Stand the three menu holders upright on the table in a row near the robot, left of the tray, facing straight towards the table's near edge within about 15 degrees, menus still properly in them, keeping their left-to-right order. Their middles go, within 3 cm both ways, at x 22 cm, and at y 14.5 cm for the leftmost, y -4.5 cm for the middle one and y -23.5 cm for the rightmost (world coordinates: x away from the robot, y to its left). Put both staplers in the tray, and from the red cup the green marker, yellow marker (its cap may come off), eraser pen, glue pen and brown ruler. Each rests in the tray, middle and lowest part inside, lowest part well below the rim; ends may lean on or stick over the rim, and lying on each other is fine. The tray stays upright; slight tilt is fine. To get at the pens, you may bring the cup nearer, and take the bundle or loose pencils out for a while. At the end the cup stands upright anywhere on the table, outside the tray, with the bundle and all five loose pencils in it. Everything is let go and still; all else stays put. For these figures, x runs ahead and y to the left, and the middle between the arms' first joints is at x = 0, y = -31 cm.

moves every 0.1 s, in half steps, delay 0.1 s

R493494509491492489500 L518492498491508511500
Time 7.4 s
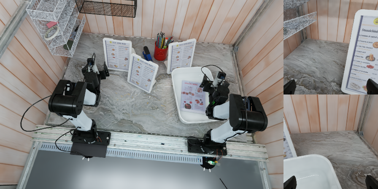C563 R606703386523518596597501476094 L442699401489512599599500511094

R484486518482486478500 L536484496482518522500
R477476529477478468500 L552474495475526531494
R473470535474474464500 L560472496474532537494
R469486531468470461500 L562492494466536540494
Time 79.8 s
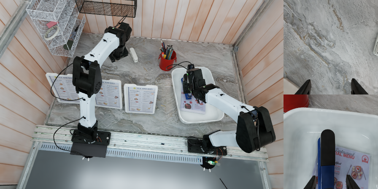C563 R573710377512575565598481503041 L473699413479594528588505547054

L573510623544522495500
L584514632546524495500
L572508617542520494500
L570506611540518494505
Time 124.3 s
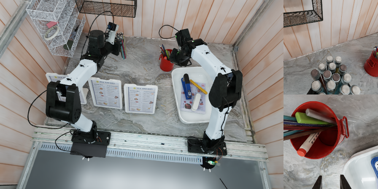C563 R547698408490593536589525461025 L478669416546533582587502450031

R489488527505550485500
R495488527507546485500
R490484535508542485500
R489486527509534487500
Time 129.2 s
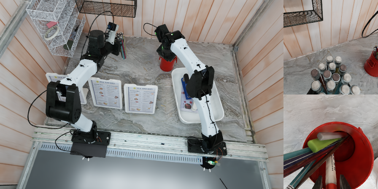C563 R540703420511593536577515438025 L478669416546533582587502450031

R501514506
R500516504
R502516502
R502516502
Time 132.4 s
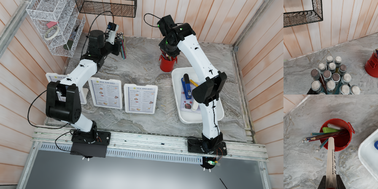C563 R540675407507589545576524440014 L478669416546533582587502450031

R503464494508502503500
R502486498
hold
R498508502
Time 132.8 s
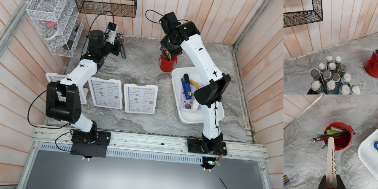C563 R540670406506587549575528441014 L478669416546533582587502450031

R498508502
R498508502
R498508502
R498508502
R498508502
R498506502
R498506502
R498506502
R498506502
R498506502
R498506502
R498506502
R498504502
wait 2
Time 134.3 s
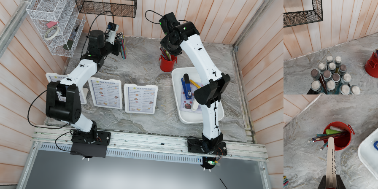C563 R540671406507587548575527440014 L478669416546533582587502450031

hold
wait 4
R522496478500492496507
R542492457501484494500
R551482448504482496500
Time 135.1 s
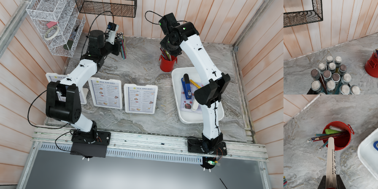C563 R541673404508588546577524441014 L478669416546533582587502450031

R556458454514478501500
R561454464518474502500
R566476459516470498500
R543484473512476499500
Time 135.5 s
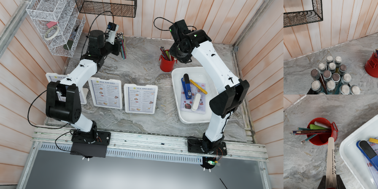C563 R553672393507588547583521449014 L478669416546533582587502450031

R540496482514474499500
R545506485514472497500
R560520474514468495500
R547502485514474497500
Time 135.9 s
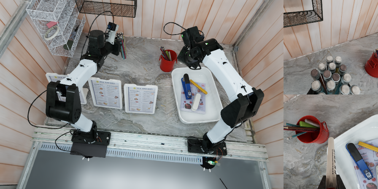C563 R561675389505588548588519457014 L478669416546533582587502450031

R543500489518472496500
R544508493520468496500
R556528482517466492500
R543512491517472494500
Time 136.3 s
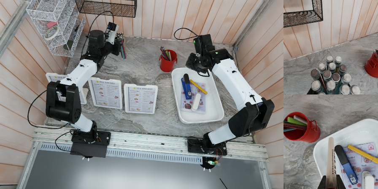C563 R571680385503586550593517466014 L478669416546533582587502450031

R538508496521470494500
R540512498523468492500
R553526488523466488500
R540514496521474490500
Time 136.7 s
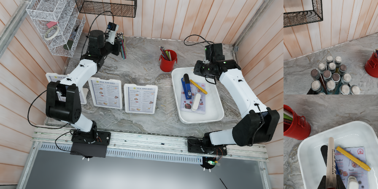C563 R582687381501584554597513477014 L478669416546533582587502450031

R536510500525470489500
R538512502527468487500
R552524493528466483500
R554534494528468481500
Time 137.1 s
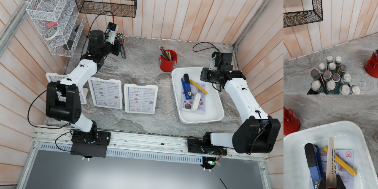C563 R590693378501582558599509486014 L478669416546533582587502450031

R542538500528468481500
R521524508527472485500
R508522515523476490500
R498522518523482494500
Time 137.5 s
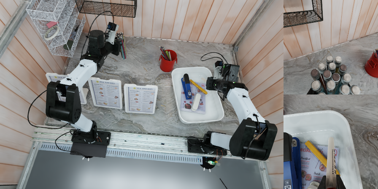C563 R599703375502579562600501496014 L478669416546533582587502450031

R495532515520486496500
R493542511516490498500
R495526513514492501500
R497518506514494501500
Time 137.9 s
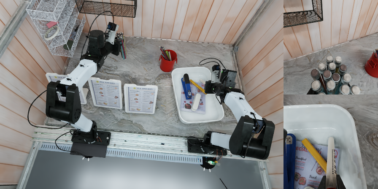C563 R599710375501576564600499499014 L478669416546533582587502450031

R496518496510494501500
R495524488508494501500
R495520486504494502500
R494520484502494502500
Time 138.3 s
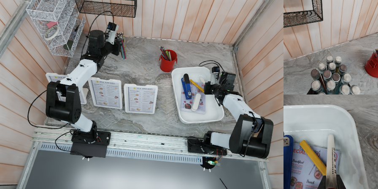C563 R599712376501573568600499500014 L478669416546533582587502450031

R492520483502494502500
R492524481
R492526479
R492526479
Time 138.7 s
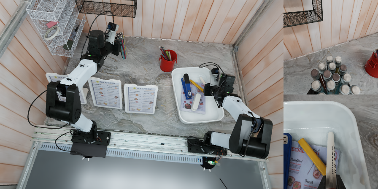C563 R599714375501573569600498500014 L478669416546533582587502450031

R492522481
R492516483
R492512485
R492512485498496502514
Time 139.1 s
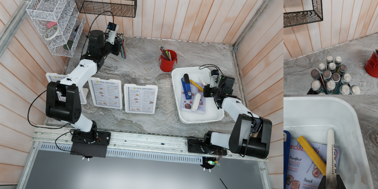C563 R599716374501572569600498500014 L478669416546533582587502450031

R492512485498496502511
R493510487500496504505
R493502493
R496494500
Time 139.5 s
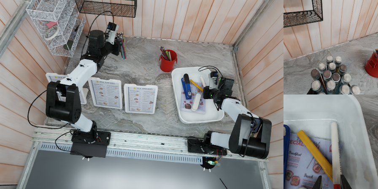C563 R599718372500574567600499501025 L478669416546533582587502450031

R496490504
R498492504
R500496504
R500498504
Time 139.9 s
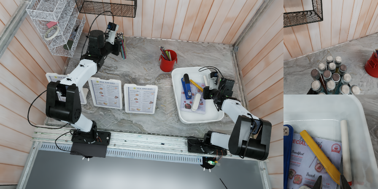C563 R598717372498573568600500502025 L478669416546533582587502450031

hold
hold
hold
hold
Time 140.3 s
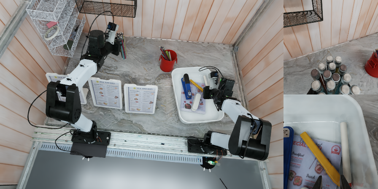C563 R598717373498572569600500502025 L478669416546533582587502450031

hold
R500472500
R500442500
R482418520500490500500
R464408542502478500500
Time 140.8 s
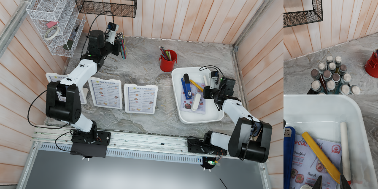C563 R598711373499572570600500502025 L478669416546533582587502450031

R443440552498468502500
R427476550494462505500
R434500539492466505500
R434496543496464504495
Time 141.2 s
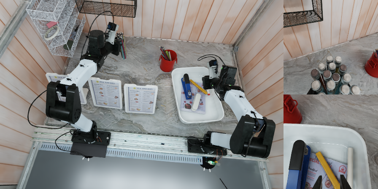C563 R590704382487571569598501518025 L478669416546533582587502450031

R433482555502462504495
R438476557504464504500
R434476557507462505500
R432478557507462505500
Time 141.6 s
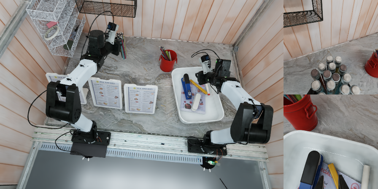C563 R582702390474570566594502534020 L478669416546533582587502450031

R435480553507464505500
R432480557509462505500
R428478558509460507500
R431480555509464507500
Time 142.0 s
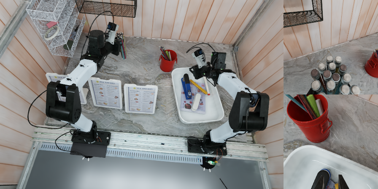C563 R573701399461567563587503550020 L478669416546533582587502450031

R429480554509462507495
R427480554507460507495
R431482551507462507500
R429486548507462507500
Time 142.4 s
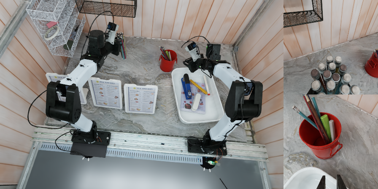C563 R564698409449562559577502564016 L478669416546533582587502450031

R426490544505460508500
R430492541503464508500
R433492537503466508500
R440494526501468508500
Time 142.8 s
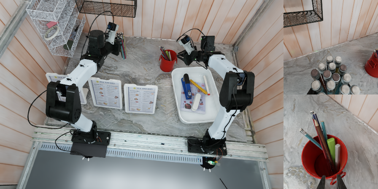C563 R555696418438558553566501575016 L478669416546533582587502450031

R446496524501470508500
R454500519499474506500
R464504506496482504500
R468506501496484504495
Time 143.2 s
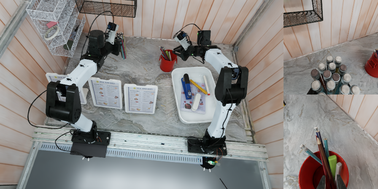C563 R550695423432555548557500582016 L478669416546533582587502450031

R470504501496484504495
R469504507496486504500
R471506507496486504500
R470506505494486505500
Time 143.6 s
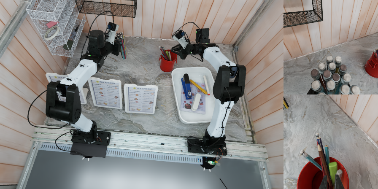C563 R548694425429554546554499584011 L478669416546533582587502450031

R470506505494486505500
R474506503494488503500
R477508496494490503500
R481510494494492503500
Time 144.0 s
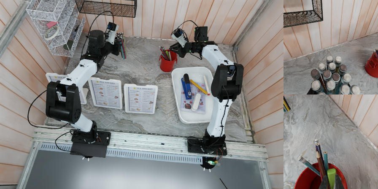C563 R546693427427553544551499586011 L478669416546533582587502450031

R483510494494494503500
R483510494494494503500
R485510493494494503500
R487510495494494503500
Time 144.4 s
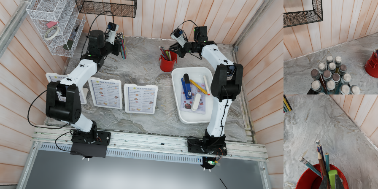C563 R545694426426553542550500587011 L478669416546533582587502450031

R492506497
hold
hold
hold
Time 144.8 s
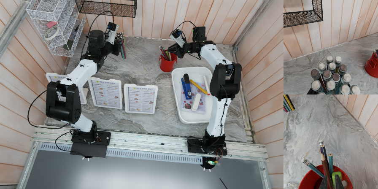C563 R544695426425553540548502588011 L478669416546533582587502450031

hold
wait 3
R490492515
R479486528
R465488534
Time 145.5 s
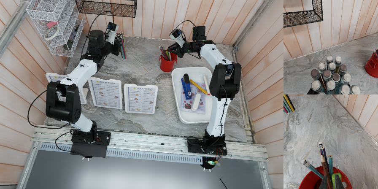C563 R543693428424552540547501588011 L478669416546533582587502450031

R459498528
R460510522492504497500
R462516524492506497500
R482516518492508497500
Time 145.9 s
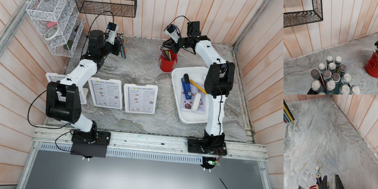C563 R535691432423551539545499590011 L478669416546533582587502450031

R499516510494510497500
R506514497494510497500
R503512488496510496500
R498510478496508496500
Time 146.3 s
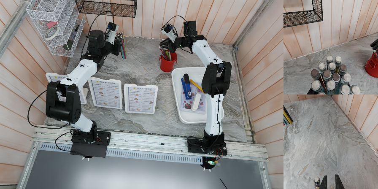C563 R532693432423552538545501589011 L478669416546533582587502450031

R493492473500508498500
R493472473506508499500
R495458474510508499500
R499454486512508501500
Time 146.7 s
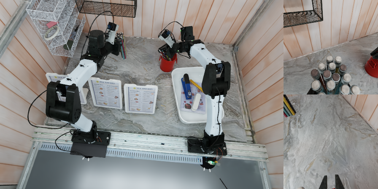C563 R530699427424555535545506589011 L478669416546533582587502450031

R502462496510506501500
R523468508508506499500
R542474516506506499500
R542474514504506500500
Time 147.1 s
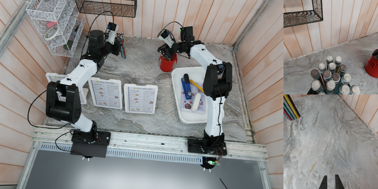C563 R529696426424554536545504589011 L478669416546533582587502450031

R545478507506506499500
R544488499
R539496492
R535494488
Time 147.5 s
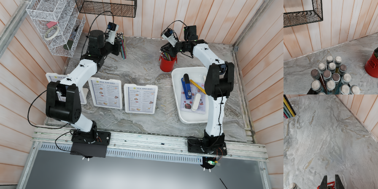C563 R534697427425554538547503588011 L478669416546533582587502450031

R531484491
R527474491508502501500
R525468493510500501500
R527468493510502501500
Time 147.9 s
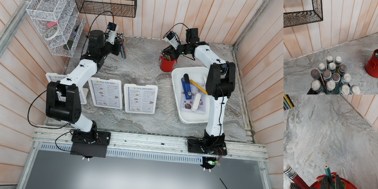C563 R538700426425555537547505588011 L478669416546533582587502450031

R527472491508502501500
R525474491508502501500
R517472494508502501500
R514470497508502501500
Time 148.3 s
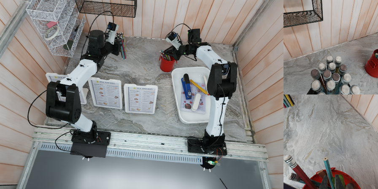C563 R540700425425555537547505588011 L478669416546533582587502450031

R512468497508502501500
R512468497508502501500
R512468497508502501500
R510470499508502501500
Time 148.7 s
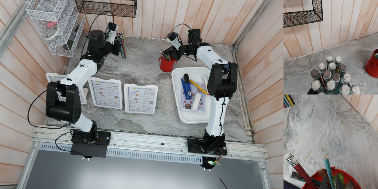C563 R540699425425555538547504588011 L478669416546533582587502450031

R508480499
R504496500
R500508498
R500510500
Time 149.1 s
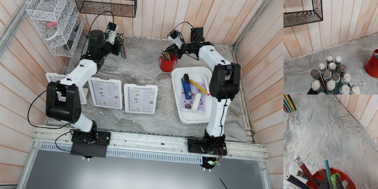C563 R541695425425553540548501588011 L478669416546533582587502450031

R500508500
R500506500
R500506500
R500506500
R500506500
R500506500
R500506500
R500506500
R500504500
R500504500
R500504500
R500504500
R500504500
R500504500
R500504502
R496506496506488495500
R491506493511476491500
R487508491517466488500
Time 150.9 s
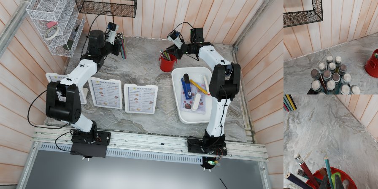C563 R541696424425554539545498589011 L478669416546533582587502450031

R485506490519460488500
R484508484519456488495
R484508478519454490495
R478514478515460492495
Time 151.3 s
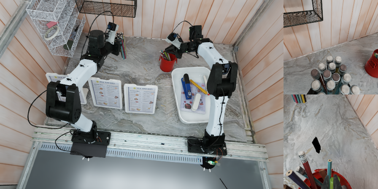C563 R540697425422555530527485595003 L478669416546533582587502450031

R472518479512466495500
R478514484506478497500
R475512489502484500500
R471508491498490502500
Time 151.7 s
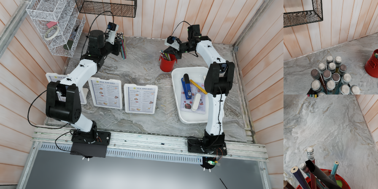C563 R539699424421555525516479597000 L478669416546533582587502450031

R471506495498492502500
R475504495498494502500
R482500498
R488498499
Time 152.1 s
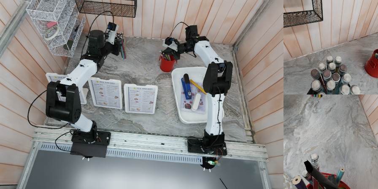C563 R536700423420556523513479597000 L478669416546533582587502450031

R490498499
R490500499498498502509
R490500499498498502509
R490500499498498502508
R492500497
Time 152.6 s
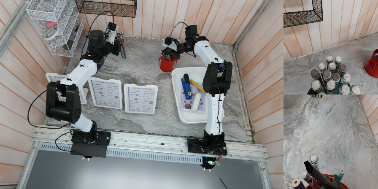C563 R536700423420555523513479597008 L478669416546533582587502450031

R496498496
hold
R500500498498500500508
R500500500498500500508
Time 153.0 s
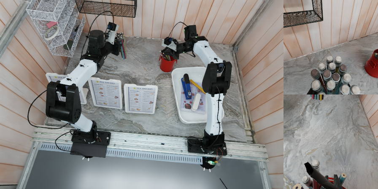C563 R535700423419555522512479597012 L478669416546533582587502450031

hold
hold
hold
hold
